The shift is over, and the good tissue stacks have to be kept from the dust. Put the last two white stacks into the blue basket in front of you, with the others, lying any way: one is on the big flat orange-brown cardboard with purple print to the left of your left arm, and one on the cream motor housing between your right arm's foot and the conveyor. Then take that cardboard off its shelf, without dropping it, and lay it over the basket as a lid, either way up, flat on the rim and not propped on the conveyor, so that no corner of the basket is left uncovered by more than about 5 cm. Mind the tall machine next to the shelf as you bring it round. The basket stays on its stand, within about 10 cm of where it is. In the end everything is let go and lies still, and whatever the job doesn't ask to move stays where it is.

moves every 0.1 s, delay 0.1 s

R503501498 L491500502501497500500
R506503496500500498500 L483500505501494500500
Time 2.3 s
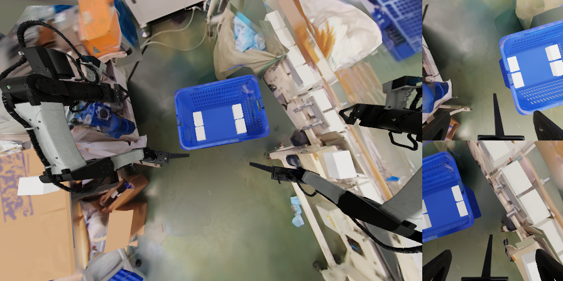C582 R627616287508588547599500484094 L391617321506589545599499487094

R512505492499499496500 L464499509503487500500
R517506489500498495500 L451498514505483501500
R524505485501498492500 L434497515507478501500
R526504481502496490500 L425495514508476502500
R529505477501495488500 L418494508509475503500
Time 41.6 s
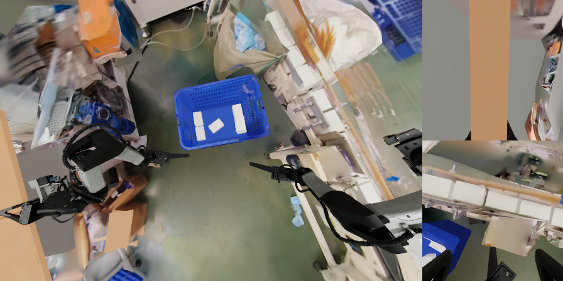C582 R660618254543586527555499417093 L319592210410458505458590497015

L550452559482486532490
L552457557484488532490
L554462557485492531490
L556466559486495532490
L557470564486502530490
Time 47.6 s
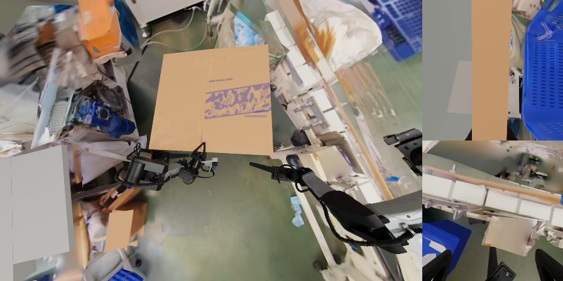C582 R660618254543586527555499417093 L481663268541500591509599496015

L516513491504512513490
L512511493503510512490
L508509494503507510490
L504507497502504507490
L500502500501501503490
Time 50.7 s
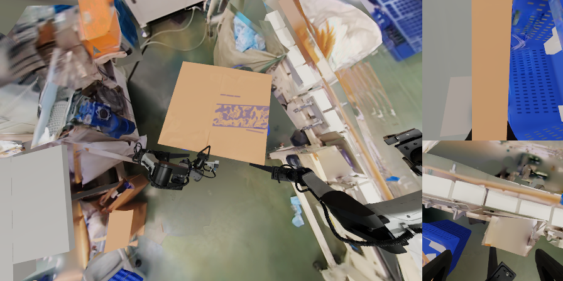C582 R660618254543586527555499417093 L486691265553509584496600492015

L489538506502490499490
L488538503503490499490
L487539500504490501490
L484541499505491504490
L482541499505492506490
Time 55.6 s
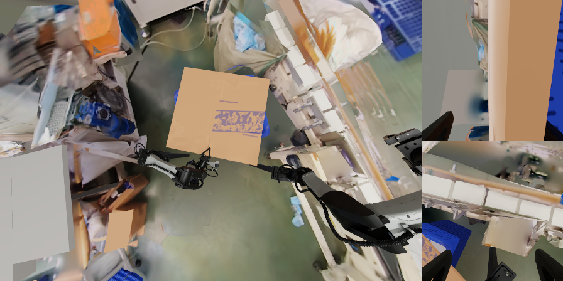C582 R660618254543586527555499417093 L484719262547506588498600494087

R492502504499496500500 L501499491500502501500
R484505508498493499500 L502499482500505501500
R467512515497485497500 L503499472500508500500
R453516521496479496500 L503496467499509498500
R442520524496471493500 L502496459499512497500
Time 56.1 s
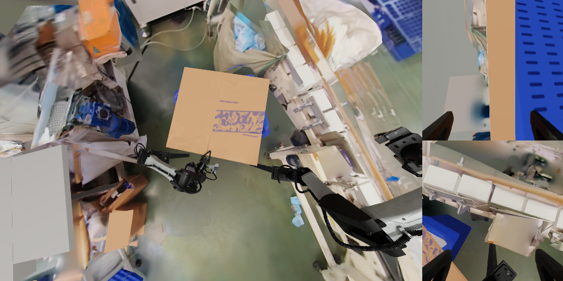C582 R653621258539587530565497424093 L484720256553507584494600495087

R438522526497468490500 L501495453499513497500
R435526526498465489500 L499486443497518498500
R436526525500464489500 L497477437495521499500
R438525524502465488500 L497462443491521501500
R437526523503465488500 L501450449487520501500
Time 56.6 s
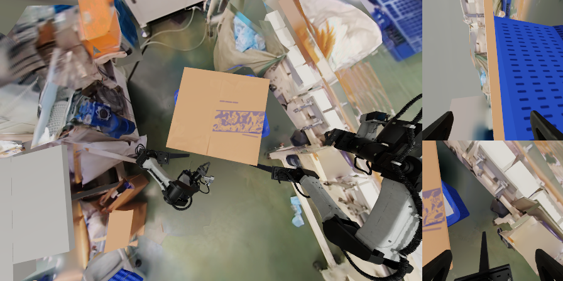C582 R622632268525586543595487471093 L482718234573509568489599498087

R435526521505465487473 L500447458483517503500
R434525519507466487473 L496452464483516506500
R432524516510467487485 L491458468483515509500
R430523515512467487500 L486462468483516511500
R427525512513469486500 L483462470482515512500
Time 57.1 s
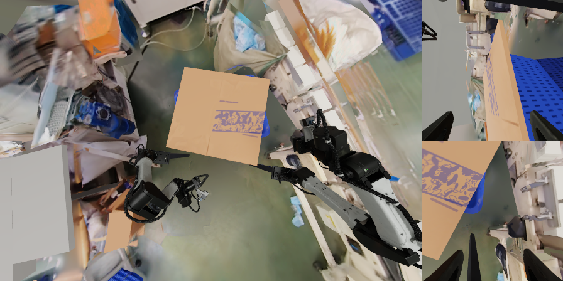C582 R591646272508584554592473529067 L480696216586524544482597482087

R425525509515469485500 L480462473482514514500
R422526505517470484500 L476460474481514515500
R421525501520471484500 L471460475481515517500
R421521497524472485500 L465458475480516519500
R420521494526473486500 L461456475480517521500
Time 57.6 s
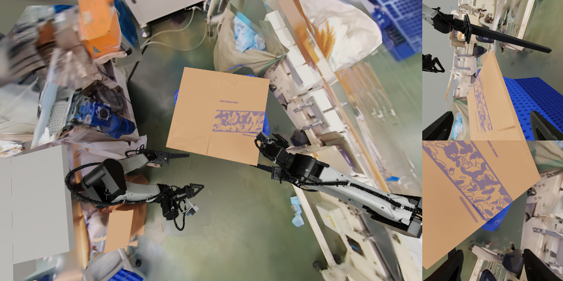C582 R560660269495577564560451563067 L473675203588544516464586464087

R422520490528475488500 L458449474478518522500
R422520486529476489500 L455442472477519523500
R423519482531478491500 L450439475477520524500
R424518479531480492500 L445440478478521525500
R424515476532483495500 L445447483480520524500
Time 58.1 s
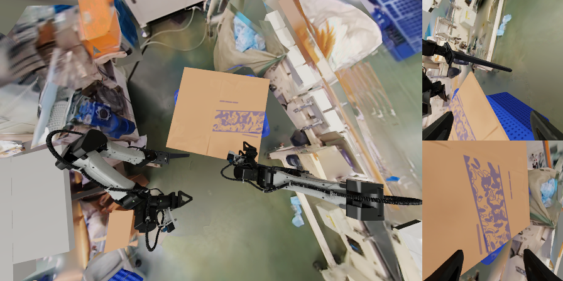C582 R528677259480558579516423561067 L456650192573564475433560456087

R421511473531484499500 L447451487482519522500
R422510469530486502500 L456462491486515518500
R426512466529488503500 L464469494489511514500
R431515464528492503500 L477479496492507510500
R435518463527494504500 L486484497494503506500
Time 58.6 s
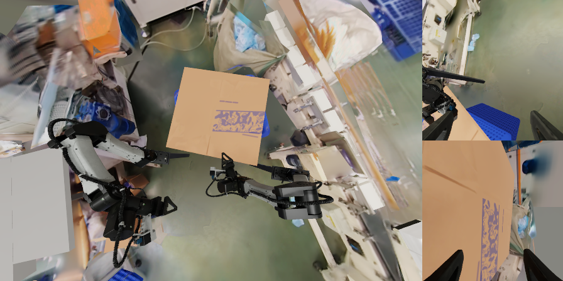C582 R499690246463534586498407536067 L442638189552573455415539464087

R442522465525497504500 L493484498494501502500
R449525467523500504500 L497482498493500500500
R459529475520504503500 L499480497493499499500
R466532481518506503500 L500480497493499499500
R480534493515509501500 L501481497493499498500
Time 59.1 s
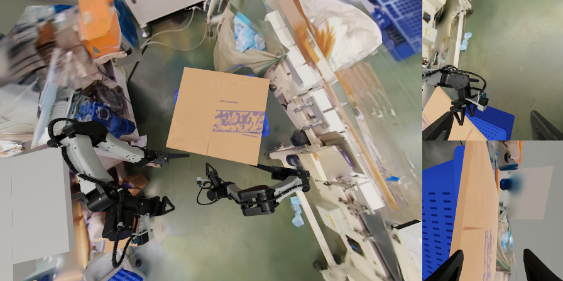C582 R477703234456512589498401513067 L440638189549574454413536465087

R490536502512510499500 L501487498495499499500
R501533510509510498500 L501495499
R506530516506508499500 L502498499
R510527520503506499500
R512526525502505499500
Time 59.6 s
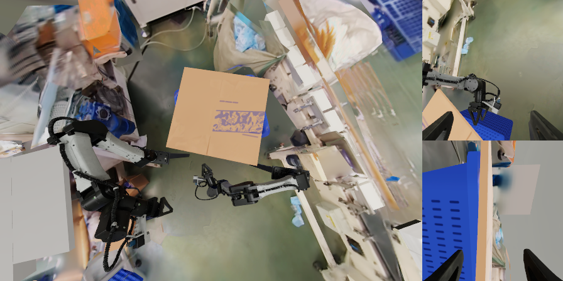C582 R471717234462501592498400500067 L440634188550572451414534463087

R510520519501504500500
R507515510
R505511503
R504509500
R504510500
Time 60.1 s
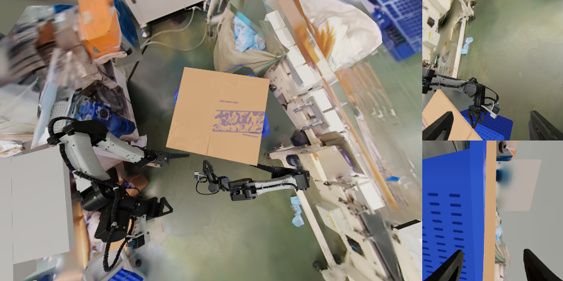C582 R473720240465500594498400499067 L440634188550571451414534463087

R504510500
R504508500
R502504500
hold
hold
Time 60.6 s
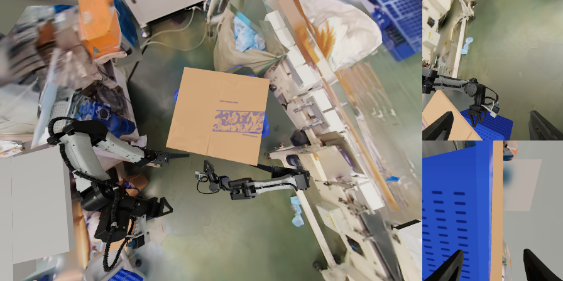C582 R474723240465500594497400499067 L440634188550571451414534463087

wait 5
R501499505500502500500
R502499510500503500500
R504499520500506500500
R506498529500508500500
R507498536500510499500
R508498537500510499500
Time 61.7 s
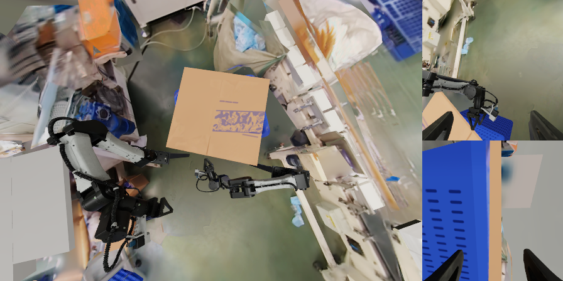C582 R474722245470500595498400499067 L440634188550571451414534463087

R507498534500510499500
R506499531500509499500
R505500527500508498500
R506502524500507497500
R507505521500506496500
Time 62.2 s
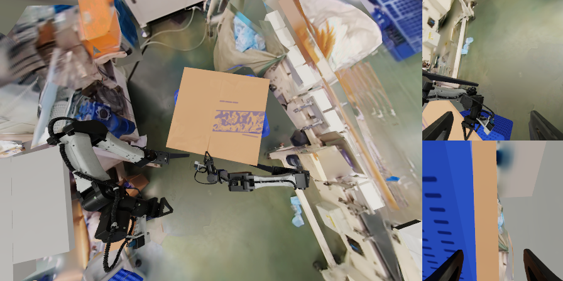C582 R477720258482499598502400499067 L440634188550571451414534463087

R506506519500505495500
R505506513500503495500
R504507508500502495500
R503507505500501495483
R502507504500501495483
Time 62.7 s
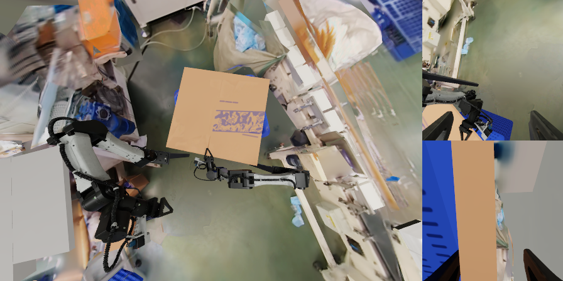C582 R478720261485499599502400499060 L440634188550571451414534463087

R502507503500501495491
R503507503500501495500
R503506503500501496500
R502504503
R502502503500501499460
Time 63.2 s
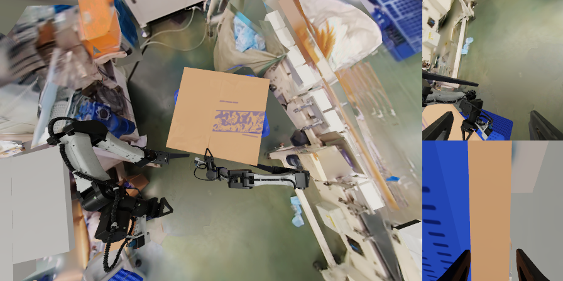C582 R478721262486500599498400499051 L440634188550571451414534463087

R501501501500501500460
R500500500500500501468
R501498501500500501484
R501498501500500500485
R501498501500500500485
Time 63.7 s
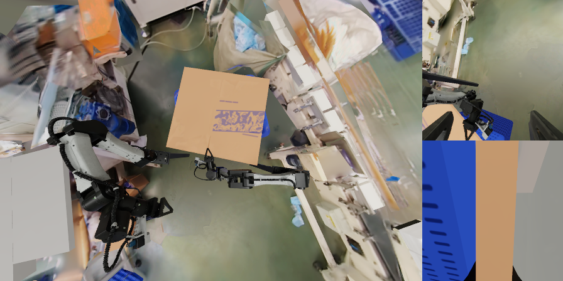C582 R478722262486500599497400499016 L440634188550571451414534463087

R501498501500500500485
R501498501
R501498501
R501493500
R500488499
R500478499
R498469498499500500490
R497458498
R494448498499500501490
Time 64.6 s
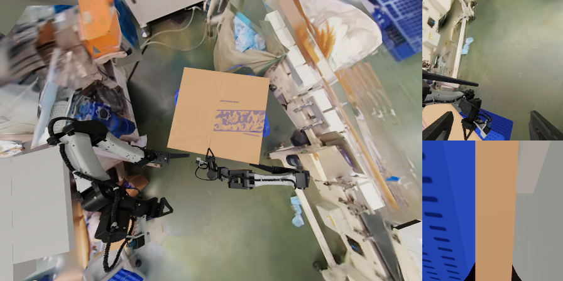C582 R481721262485501599497400501016 L440634188550571451414534463087

R494443498500499501490
R496441497500497500490
R498447495500494500490
R500451493501492501490
R501457489501491501490
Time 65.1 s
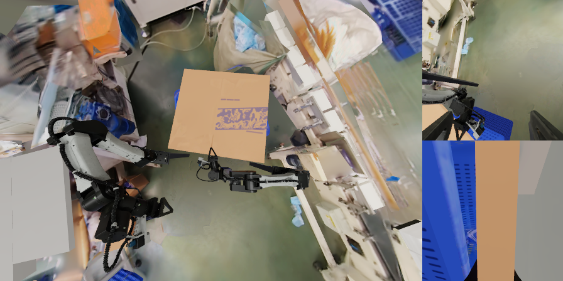C582 R486712262483503598496400502016 L440634188550571451414534463087

R502462486502491502490
R502463483502490502490
R502464480502490502490
R502464475502490502490
R500464470501490502490
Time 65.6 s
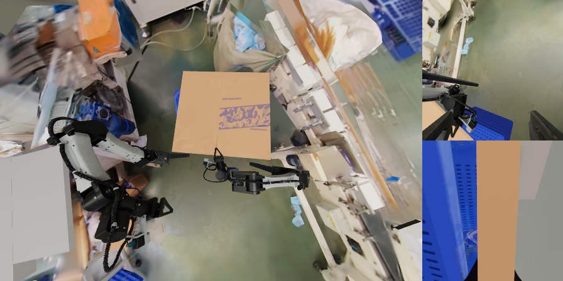C582 R495711261476504597497400504016 L440634188550571451414534463087

R500466467500489502490
R499467466500489503490
R498470466500489503490
R498472466500489503490
R496473469500490503490
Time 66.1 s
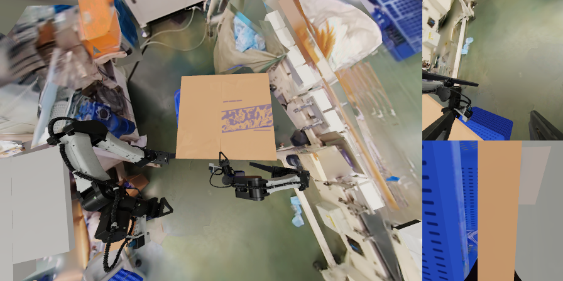C582 R503709253468506594496400505016 L440634188550571451414534463087

R493473472500491502490
R489474477500493502490
R486475481501494502490
R484476483501494502490
R484476484501495502490
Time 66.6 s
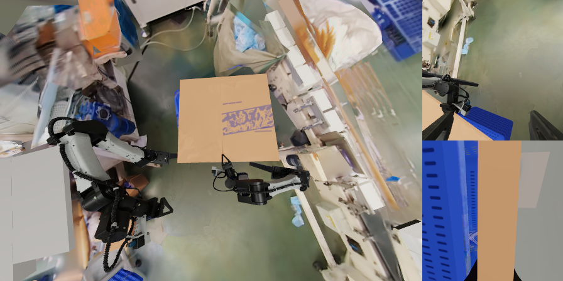C582 R505708250465507593496400506016 L440634188550571451414534463087

R484476484501495502490
R484476484501495502490
R485477486501495502490
R489481491501496502490
R494487498
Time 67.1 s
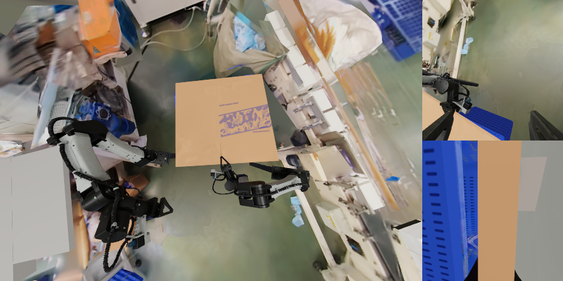C582 R501704245459507591496400506016 L440634188550571451414534463087

R500492504
R505494507501505502490
R507495507501506502490
R506495507501505503490
R506496506500505503490
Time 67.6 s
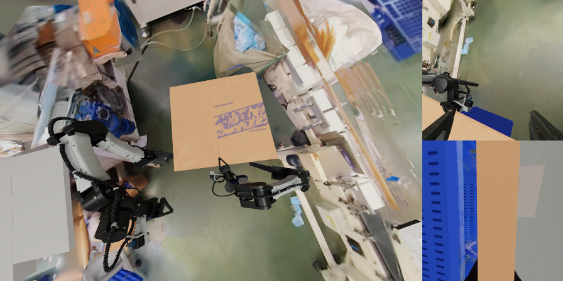C582 R499703244456507589495400505016 L440634188550571451414534463087

R506496505500505503490
R505496505500505503490
R505497505500505503490
R504497504500504503490
R502497503500502503490
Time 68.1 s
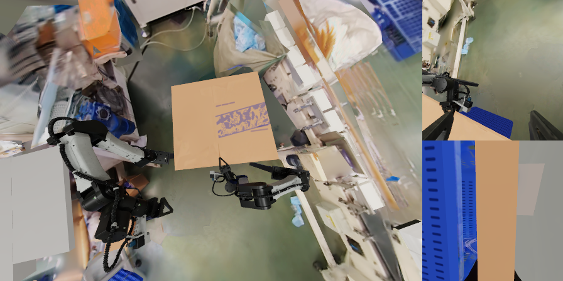C582 R501703245459506591495400505016 L440634188550571451414534463087

R500498501
R498500499
R496501498
R496501498
R496501498
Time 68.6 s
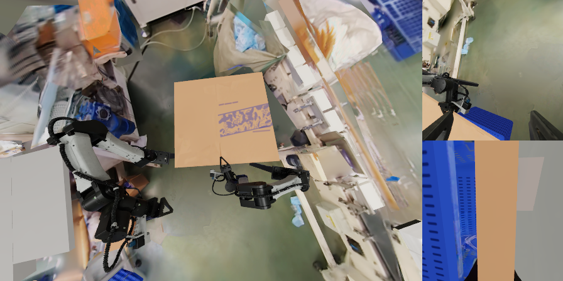C582 R502702246462505592497400504016 L440634188550571451414534463087

R496501498
R498507497
R500512496498498500490
R503520495498498500490
R506527495
R507534496498499498490
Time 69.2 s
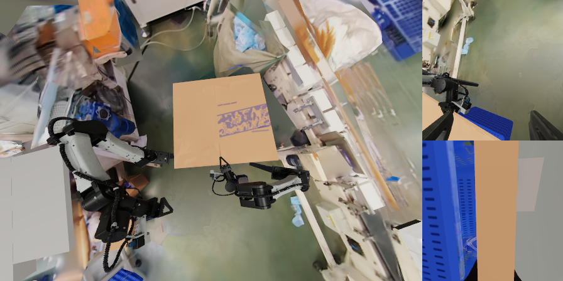C582 R501702246460505592500400506016 L440634188550571451414534463087

R508540496498499497490
R507539496498499498490
R506538496498499498490
R506539496498498497490
R507539496498498497490
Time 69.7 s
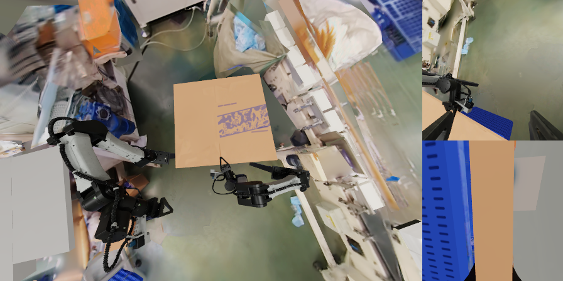C582 R501708245461506592500400506016 L440634188550571451414534463087

R507535497498498497490
R508531497498498497490
R508527497498498497490
R508526497497498497490
R508526497498498497490
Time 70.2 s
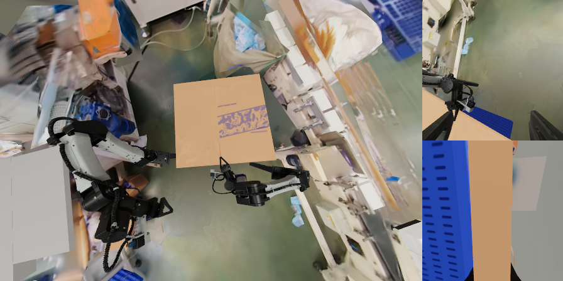C582 R501711245461506592499400506015 L440634188550571451414534463087

R508526497498498497490
R507524498498498497490
R507520498498498498490
R505516498498498498490
R503512499498498498490
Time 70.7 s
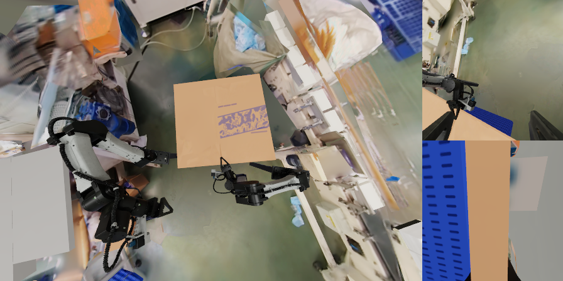C582 R503715245461507592499400507015 L440634188550571451414534463087

R501508499498498498490
R500505499
R500503499
R499502499
hold
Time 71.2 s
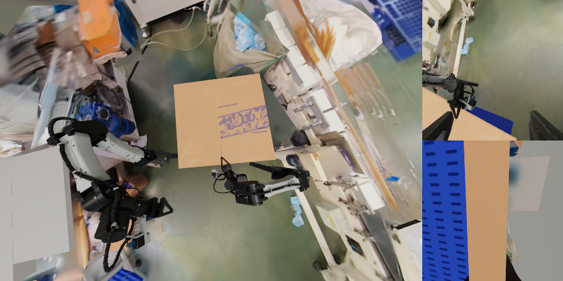C582 R503717245461508592498400508015 L440634188550571451414534463087

hold
R498500499
R498500499
R498499499
R498499500
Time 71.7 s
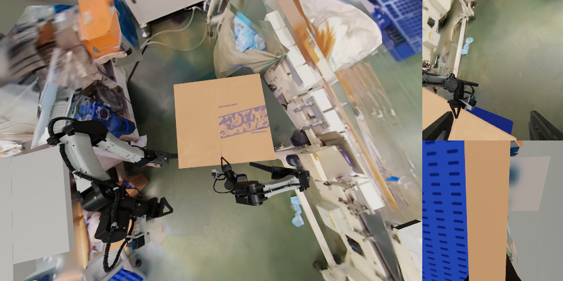C582 R504717245461508592498400508015 L440634188550571451414534463087

R498499500
R498499500
R498499499
R497499499
R497499499500499500540
R497499499500499500540
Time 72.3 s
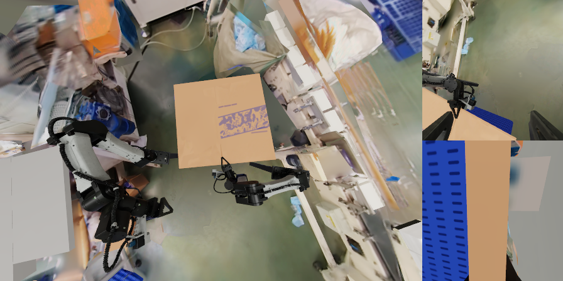C582 R504718245460509591497400508020 L440634188550571451414534463087

R497497500501500501540
R499492502502503502534
R500492502503504502528
R500492502503504502512
R500492502502504502500
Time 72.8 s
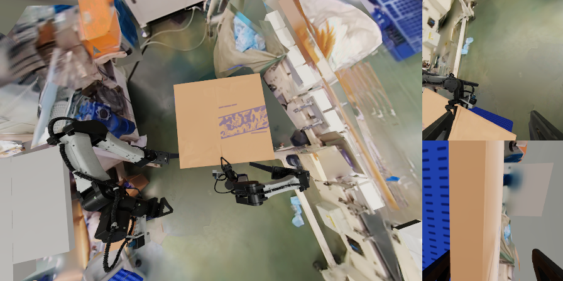C582 R503719244457511589495401510086 L440634188550571451414534463087

R502495503502504501500
R504498502501503500500
R502498501
hold
hold
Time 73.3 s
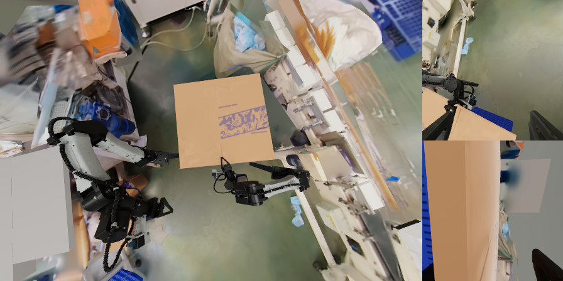C582 R503717245460509591497400508086 L440634188550571451414534463087

hold
R498500493500497500500
R496500486500496500500
R495500476500493500500
R493500469500491500500
R493500460500488500500
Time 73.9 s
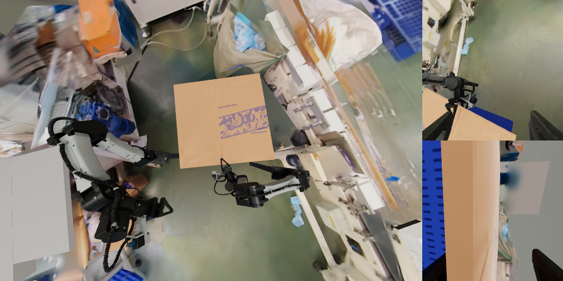C582 R502717239455509589496400508086 L440634188550571451414534463087

R493500455500487500500
R495496448500485501500
R496493443499484501500
R498475455498487503500
R499457468498491505500
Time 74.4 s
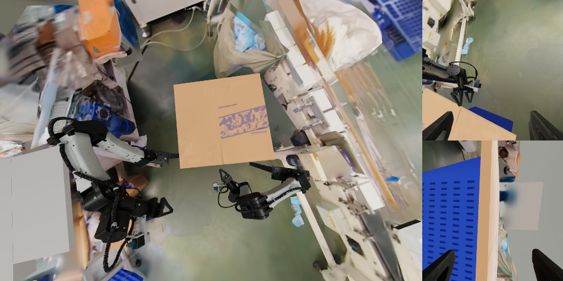C582 R500716219439508579496400507086 L440634188550571451414534463087

R499447485496496507500
R498447494496498508500
R501460499497499505500
R503473500498499503500
R503487500
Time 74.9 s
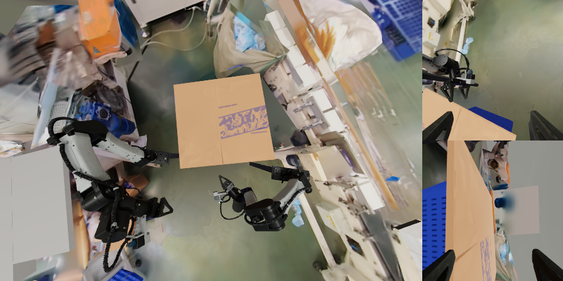C582 R499696215436505576506401512086 L440634188550571451414534463087

R503496500
R502501500
R503502500
R502501500
R502501500
hold
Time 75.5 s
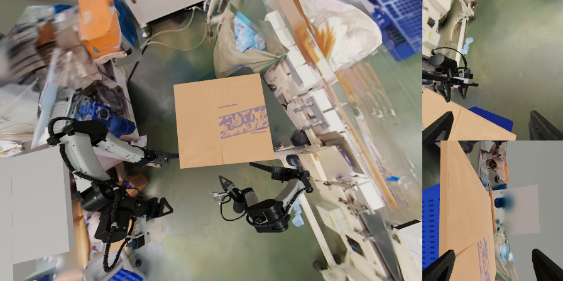C582 R499695216436505577506401512086 L440634188550571451414534463087

hold
hold
hold
R500502499
R500502499
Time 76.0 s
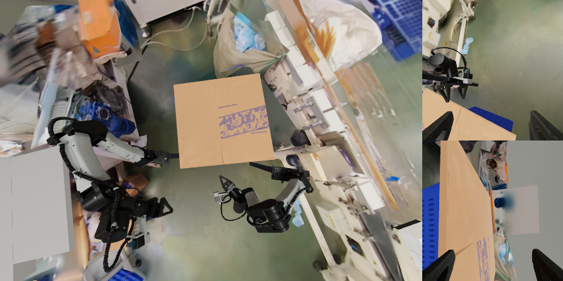C582 R500695216436506577506401512086 L440634188550571451414534463087

hold
R499501498
R499501498
hold
hold
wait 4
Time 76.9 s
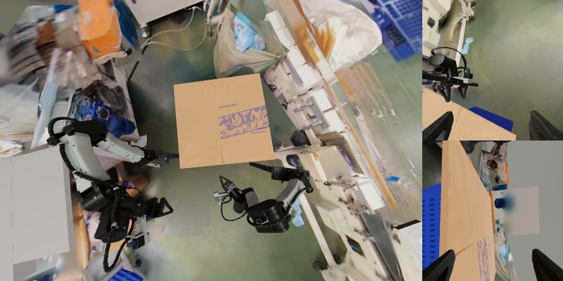C582 R500695215435506576505401512086 L440634188550571451414534463087

hold
hold
hold
hold
hold
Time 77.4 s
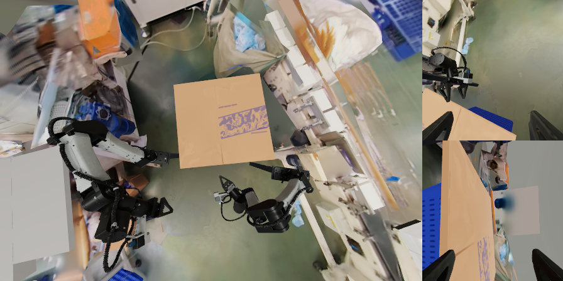C582 R500695215435506576505401512086 L440634188550571451414534463087

hold
hold
hold
hold
hold
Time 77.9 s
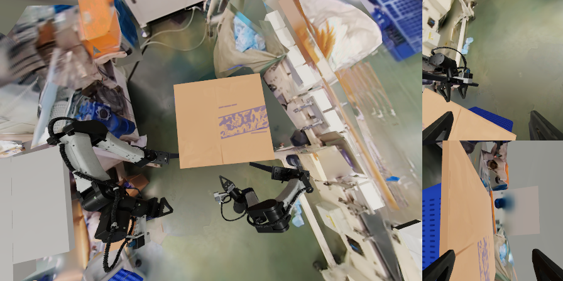C582 R500695215435506576505401512086 L440634188550571451414534463087

done
